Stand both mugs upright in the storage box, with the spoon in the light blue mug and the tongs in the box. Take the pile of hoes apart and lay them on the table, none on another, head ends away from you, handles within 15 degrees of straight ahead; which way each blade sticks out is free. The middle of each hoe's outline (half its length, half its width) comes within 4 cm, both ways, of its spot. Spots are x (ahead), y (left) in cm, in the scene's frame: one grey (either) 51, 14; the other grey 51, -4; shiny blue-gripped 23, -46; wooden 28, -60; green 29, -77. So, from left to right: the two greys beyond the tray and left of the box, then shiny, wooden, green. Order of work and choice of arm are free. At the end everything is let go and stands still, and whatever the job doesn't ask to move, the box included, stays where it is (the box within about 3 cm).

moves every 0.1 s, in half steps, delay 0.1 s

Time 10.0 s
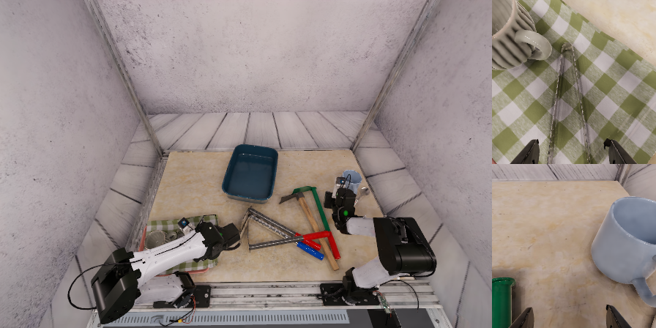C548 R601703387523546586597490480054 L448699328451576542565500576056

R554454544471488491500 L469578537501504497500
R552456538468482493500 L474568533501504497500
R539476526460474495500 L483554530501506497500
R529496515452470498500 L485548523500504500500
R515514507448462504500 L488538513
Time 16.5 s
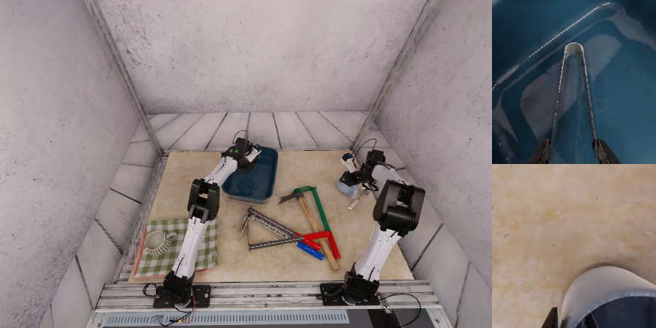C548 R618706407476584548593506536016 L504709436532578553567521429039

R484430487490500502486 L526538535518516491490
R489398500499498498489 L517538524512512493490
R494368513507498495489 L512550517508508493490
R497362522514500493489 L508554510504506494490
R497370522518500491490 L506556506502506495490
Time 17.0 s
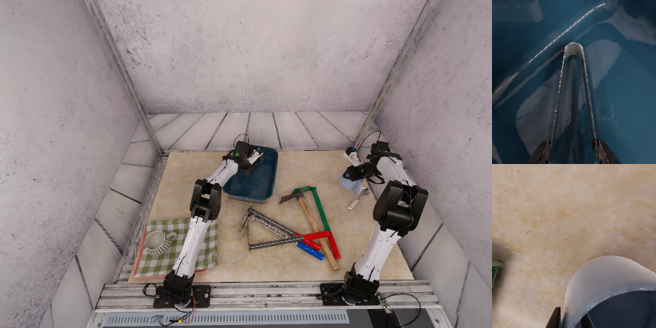C548 R618693406475586543593510534013 L507714439536575555562524426039

R491416512512498493490 L507542508504506494490
R489450504507498495490 L506538506503506497490
R491468503507500495490 L506524504
R492470507509500495490 L505512502
R494468513511500494490 L505512502
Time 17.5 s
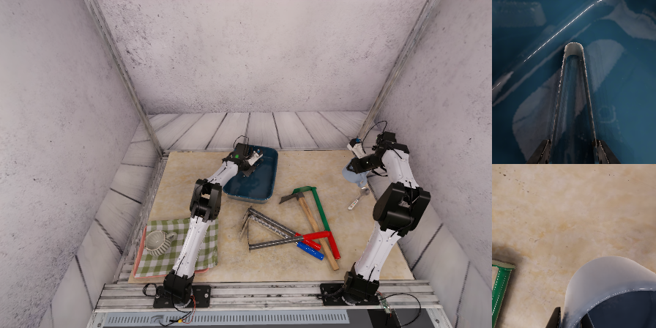C548 R618683406475586545593509535013 L507716439537574556562525426039

R494468513511500494490 L505512502
R495468515512500493490 L505514502
R495468515512500493490 L506514504
R495466515512500493490 L506512504
R495468517512500493490 L506512504
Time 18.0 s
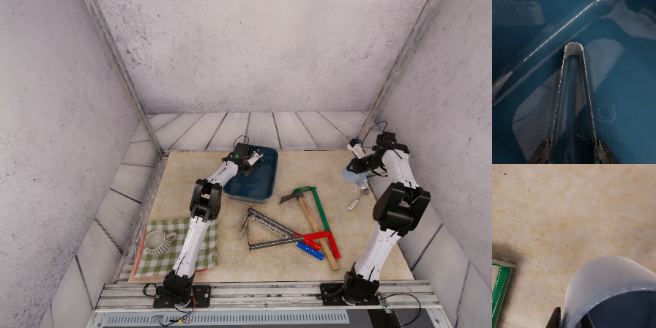C548 R618683406475586544593509535013 L507716439537574556562525425039

R495468517512500493490 L506514504
R495468515512500493490 L506514504
R495466517512500493490 L506514504
R495466517512500493490 L506514504
R495468515512500493490 L506514504
R495468517512500493490 L506514504
R495486517512500493490 L506512504
R495504517512500493490 L506512504
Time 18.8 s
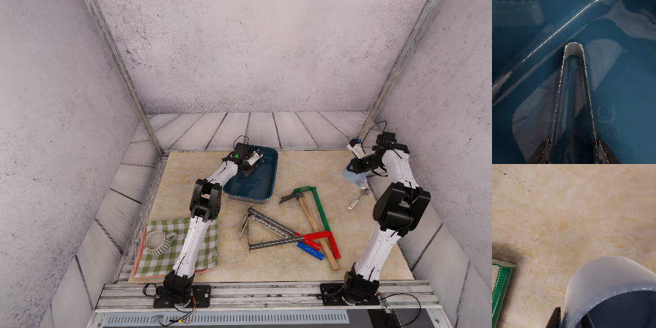C548 R618683406475586544593509535013 L507716439538574555561525425039

R495502517512500493490 L503512503
R495488517514500493490 L503512503
R497466522518500491490 L503512503
R498462524518500491490 L503512503
R497462520516498492490 L503512503
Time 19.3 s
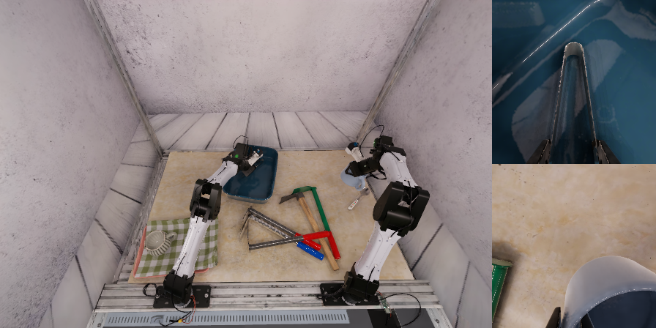C548 R618688405475587543593510534013 L507716439539574555561524425039

R496464518516498492490 L503512503
R496464518516498492490 L503512503
R496464518516500492490 L503510501
R496464518516500492490 L501510502
R496464518516498492490 L503510501
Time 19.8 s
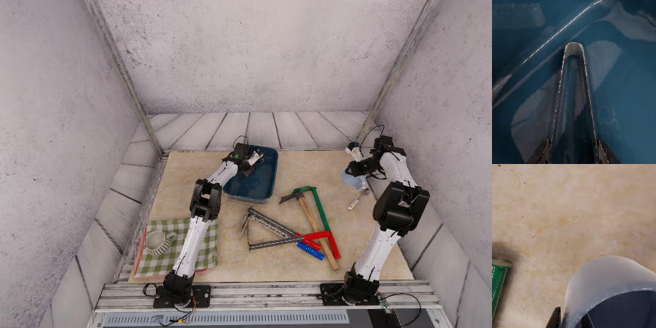C548 R618688406475587543593510534013 L507716440539573555561525424039

R496464518514498493490 L501510502
R495464517514500493490 L500510500
R495464517514500493490 L500510500
R495464517514498493490 L500510500
R495464517514500493490 L500510500
R495464517514498493490 L500510500
R495464517514498493490 L500510500
R477464519513496495490 L500508500498500501520
R458462520510494498490 L500506500498500501520
R412458528509484501490 L499504498498500501519
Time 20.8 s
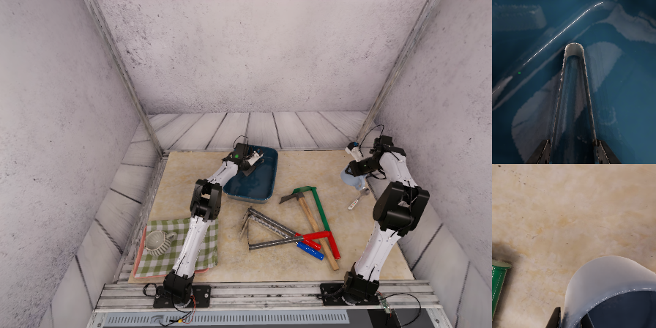C548 R617688406474587543593510535013 L508716440539573556561525424048

R376452533510478503490 L499502496
R347448535510472503490 L499500496
R334450531508470505490 L499500496
R334452518507470508490 L495492491
R337454508505472509490 L493484486
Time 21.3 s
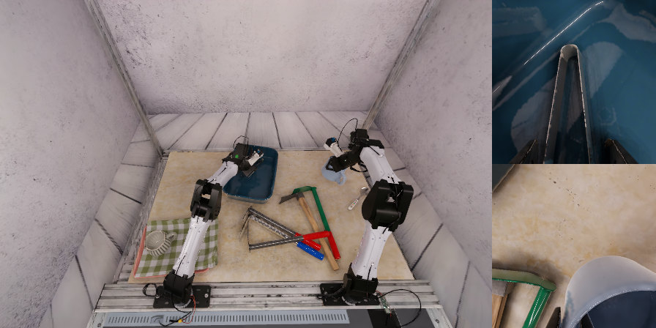C548 R595685409467587538586512549013 L508717440540573556561525424058

R339454497503474509490 L484464474497502503500
R338452493505474509490 L476442462496502506500
R337450491508476510490 L459424445495508515500
R339448491510478509490 L447402436497514520500
R341446496516484509490 L426380427501520525488
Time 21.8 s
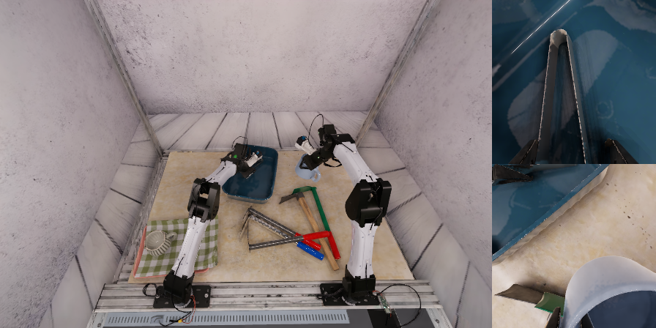C548 R560682408457586527573516567013 L505715435538577551557524422058

R341444501520488508490 L409366420503524531488
R343440506527496509490 L392370414503522531493
R344434516533500509490 L382380411501520532500
R353438517533508509490 L369404409498508529500
R358440520533514509490 L360422413496500525500
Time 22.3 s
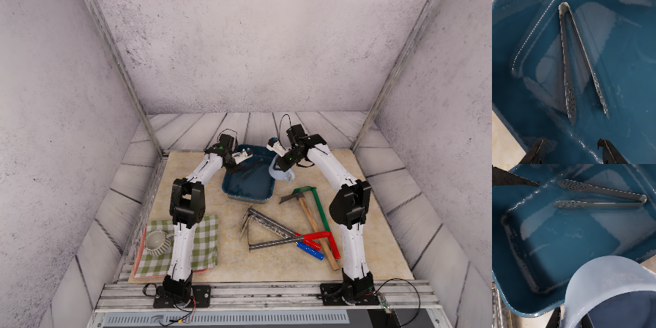C548 R529679404452584525565515575012 L487695422532582547543532416047

R387472524525524504490 L346440416494486519500
R412500528516532498490 L337448421495478515500
R449540540507538491490 L336452417494470513500
R474568552503542486490 L343456413495468510500
R489568553506538487490 L354460402495468510500
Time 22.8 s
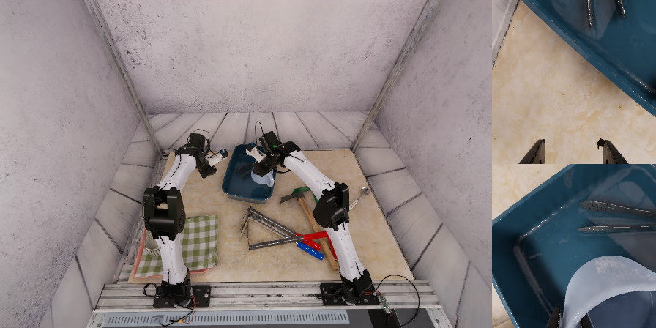C548 R509687403459586529572511569012 L455687409519587546550532420047

R494558547509532488490 L364464394495468508500
R489526540515522495490 L373470386495468508500
R481506537519516499490 L382476379495466508500
R483496536520510503490 L394482373492466507500
R484500533520508503490 L403486369492466507500
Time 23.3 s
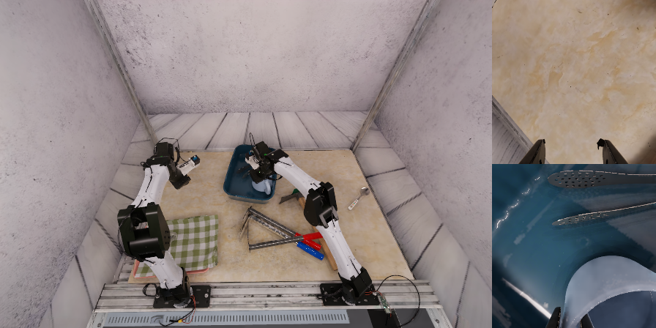C548 R509703406470591528580508559012 L429684393507588546565531431047

R487508528516506503490 L415492365492466507500
R489514523513506500490 L424500362491468505500
R492516520511506500490 L436506359489468506500
R492520518510504498490 L445508360489468506500
R494520517510504498490 L458514360489468504500
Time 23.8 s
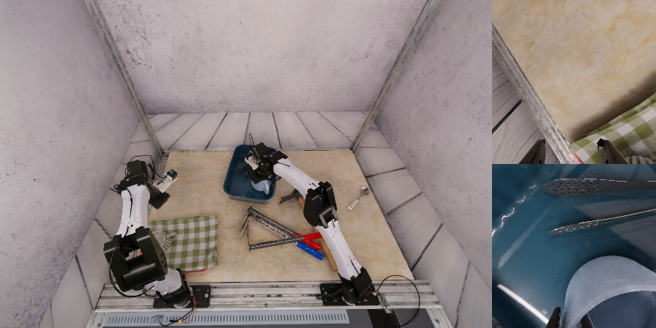C548 R508705408470590532582507557012 L409684367494591542580529448047

R495520517510504498490 L466518359489466504500
R495508517508504499490 L478524363489468504500
R495494517508504499490 L486528367490468502500
R495494517508504499490 L494526385490472502500
R495496515508504499490 L500526402492476501500
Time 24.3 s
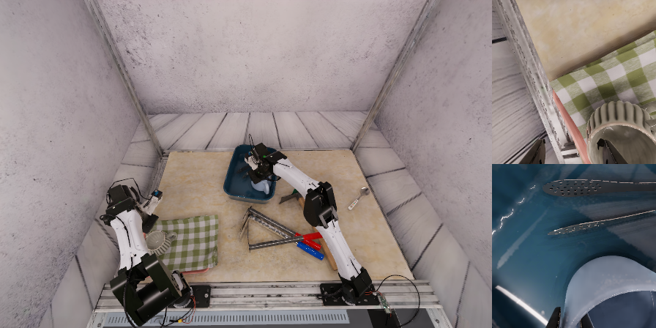C548 R508705408471590532582506557012 L401689342485592535590528467047

R495496517508504499490 L506520430492484503500
R495496517508504499490 L508516446494488502500
R495496517509504501490 L509508465494492502500
R495494515509504501490 L508504474494494502500
R497496514509504501490 L507504478494496502500
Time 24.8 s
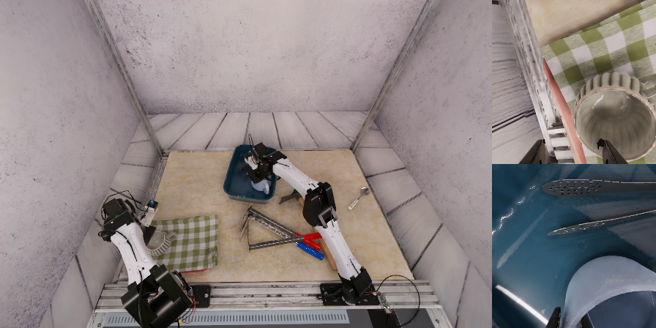C548 R508705408471590532582506557012 L401691333482593532593527474047

R495496515509504501490 L507502478
R495494515509504501490 L510502479
R495496515509504501490 L510502479
R497496516509504501490 L510502479
R495496515509504501490 L508502480
R495496515509504501490 L508502480
R495496515509504501490 L508502482
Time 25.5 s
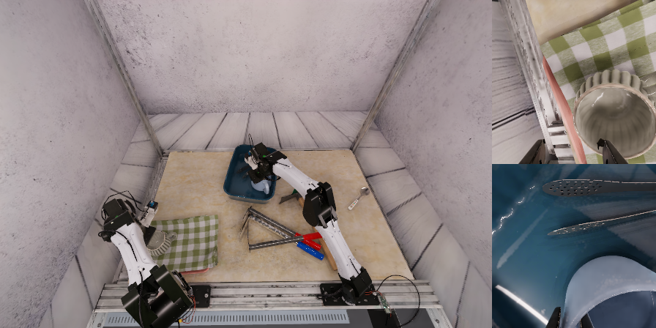C548 R508705408471590532582506557012 L401691332481593531593528474047

R495494515509504501490 L507504485
R495496515509504501490 L508504486
R495496515509504501490 L506504487
R495496515509502501490 L506504487
R495496515509502501490 L506504487
R495496515509502501490 L506504487
R495496515509504501490 L506504487
R495496515509504501490 L505502490
R496496512506502500490 L505500492
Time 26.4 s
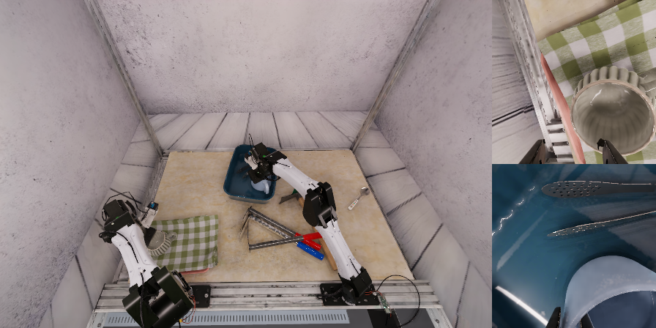C548 R507705408471590533582506557012 L401692331481593531593528474047

R497496510506502500490 L504500492
R497496510506502500490 L504500492
R497496510506502500490 L504500492
R497496510506502500490 L504500492
R497496510506502500490 L504500492
R496496508 L504500494
R498496505 L504502494
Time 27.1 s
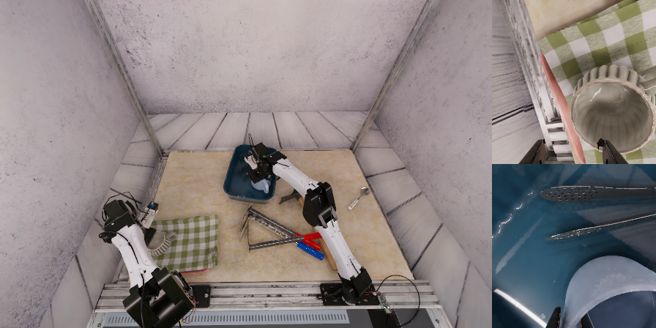C548 R507705409471589534582506556012 L401692331480593530593528474047

R499496504 L502502495
R499498503 L502502495
R499496503 L502502495
R499498503 L502502495
R499496503 L502502495
R499496503 L502502495
R499496503 L502502495
R499496503 L503502497
R499496503 L501500497
R499498503
R499496503
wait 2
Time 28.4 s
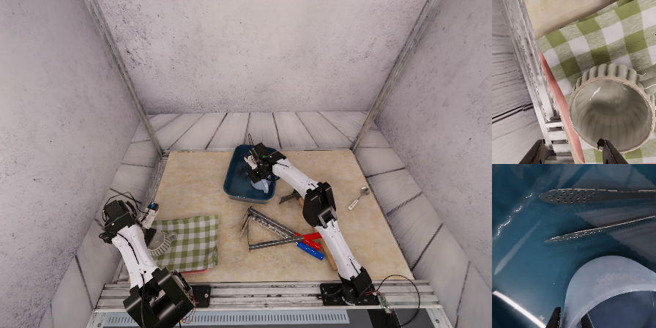C548 R507705410471589535583505556012 L401692330480593530593528474047

hold
R500498500502500499519 L487514516502504506500
R500498500500500500519 L472530534504510511500
R499498498500498500516 L471554538501512508500
R500500489 L473568542498514507500
R501502485493498498500 L479562535500512506500
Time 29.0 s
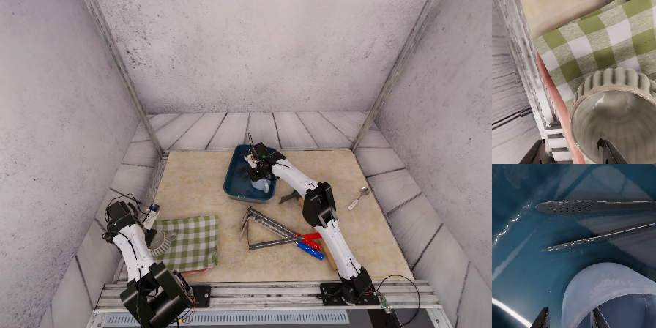C548 R507705412471588539583503555030 L400696332480594529592528474047

R503502484493498498500 L480554533502510506500
R508498474489498498500 L484542525504508505500
R513492465485496495500 L487538522501506504500
R517466460484500497500 L491530516501506504500
R520438455483504500500 L494522513501506502500
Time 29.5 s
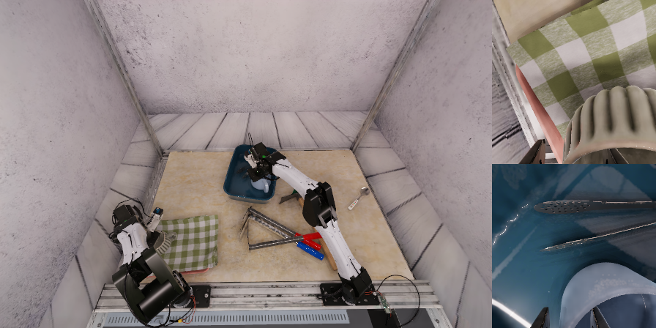C548 R507705411472588538583502555030 L399709335482595527592526470047

R522410456481518511500 L495512510501506504500
R522390456480532520500 L496510508
R532392454472548527512 L498498507
R539398456467560533512 L499490504
R555414465467564533507 L499490504500504500460
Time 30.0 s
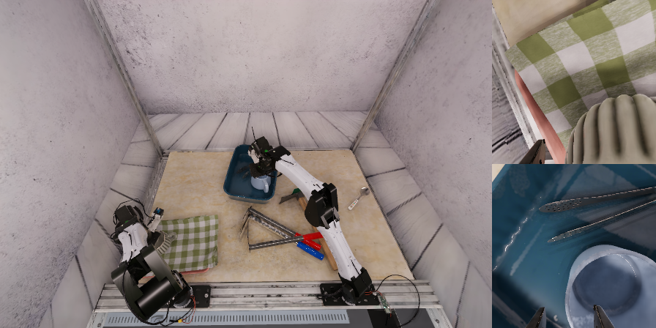C548 R509693408472588537590511542039 L398710335481594528591527469047

R573428473469566531500 L499490504500504500460
R605448490475562520500 L496488508501504502474
R625468499481558511500 L498490507500504500490
R650488503484554502500 L496490508501504502490
R664496506490550497500 L496490508501504502490
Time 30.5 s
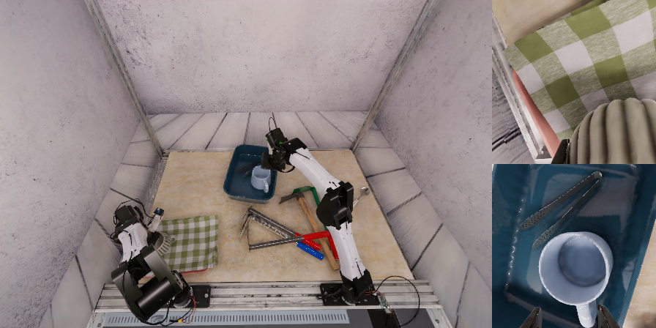C548 R525683409475589539597526503042 L398710335481594527591527469011

R672498503495546493500 L496490508
R674496498498544490500 L497490510
R670494487500544489500 L504482501497504497490
R666496478500542489500 L512476493494504494490
R663502462500542487500 L512452493494504494490
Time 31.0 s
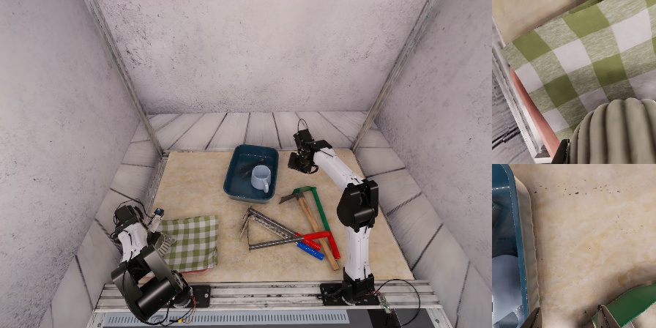C548 R559688411494591541594519473042 L399710334483595526591525469011

R663504456498542488500 L506430500497504497490
R658508442498542488500 L495400510503504501490
R655508435498542488500 L491386516508504504490
R647512419497542486500 L490390519509504507490
R641512413497542486500 L491400516512504509490
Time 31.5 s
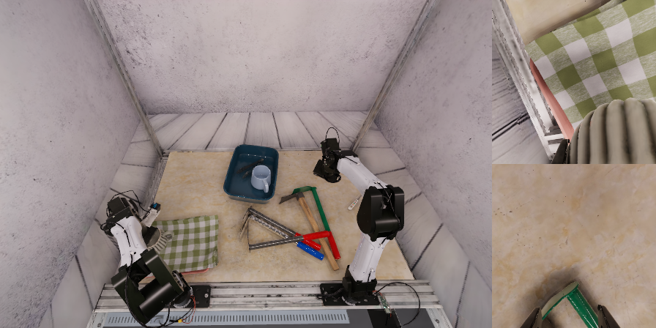C548 R591693402514591538585509447042 L399697334484596524592524468011

R628516402495540487500 L497434510508504505490
R622520396494540489500 L500458506505504502490
R599518402493534492500 L500476506
R580516409492530495500 L497478510505504502490
R550508433492520496500 L495476515506504504490
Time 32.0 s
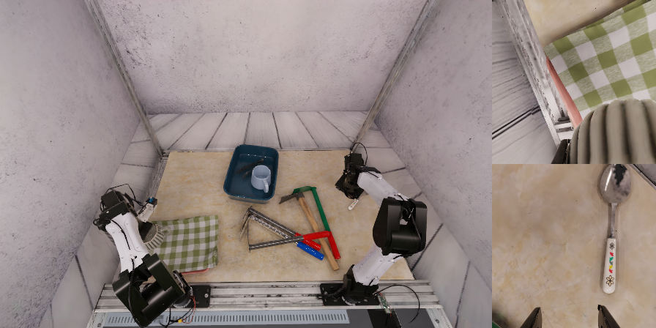C548 R616699384530591530569501428042 L399690334483595525592524468011

R531504446493514498500 L493476515508504505490
R514500463494508500500 L491476516508504505490
R507496472494506502500 L492476518508504505490
R503494478494504502500 L492476518508504505490
R501494478494504502500 L491476516508504505490
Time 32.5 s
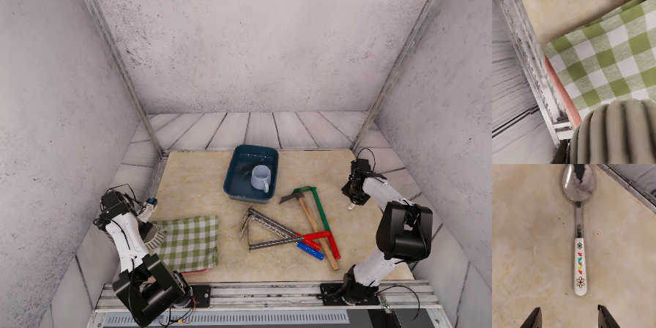C548 R621701378534590527565499424042 L399690334483596524592524468011

R500496477494504502500 L491476516508504505490
R500494477494504502500 L492476518508504505490
R500496477495504504500 L492476518508504505490
R500496477495504504500 L491476516508504505490
R500496477495504504500 L491476516508504505490
R500496477495504504500 L492476518508504505490
R500496477493502505500 L492476518508504505490
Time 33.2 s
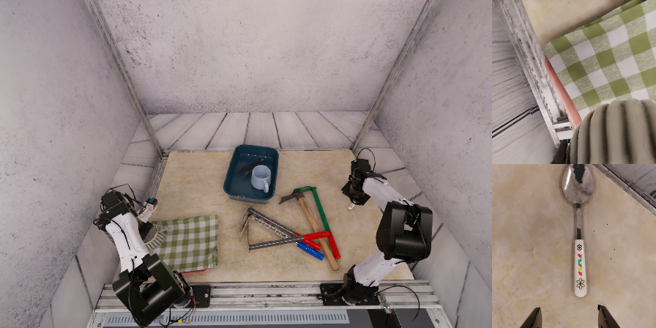C548 R621701379534590527564499423042 L399690334483596524592524468011

R499496475493502505500 L492476518508504505490
R499496475493502505500 L491476516508504505490
R501516485491498510500 L495470527508508505490
R504538494488492515500 L499468539506512506490
R512564498485492518500 L508460569506522506490
R516588498482494519500 L517454594506528504490
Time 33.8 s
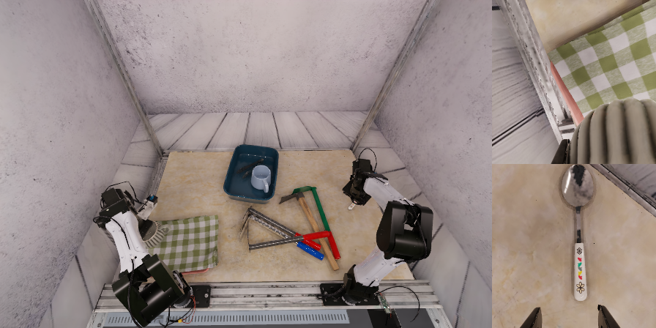C548 R623702379533590528564500423042 L399687337482595527590526465011

R511586494483494517500 L528452613508534504490
R504574492486496514500 L538450620508534505490
R498562488490496512500 L552452619508534505490
R494556483489496510500 L560456619508534504490
R494548479489498510500 L572458614508534504490
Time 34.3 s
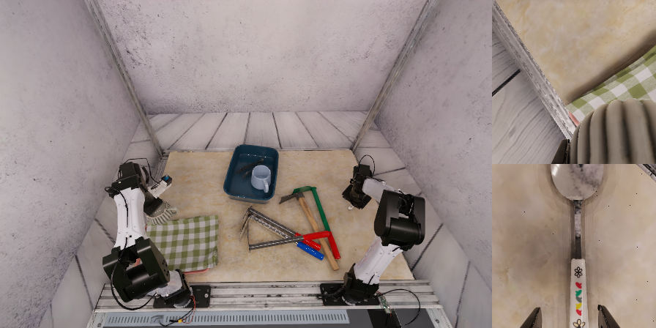C548 R626716381528593523565499424042 L408679360488593533578530445011

R494538477486498509500 L579462612507532502490
R492526479488498509500 L593464609509532501490
R492520477488498509500 L602468605509532501490
R491518476488498509500 L612470597509532501490
R491518476488500509500 L619472593509532501490
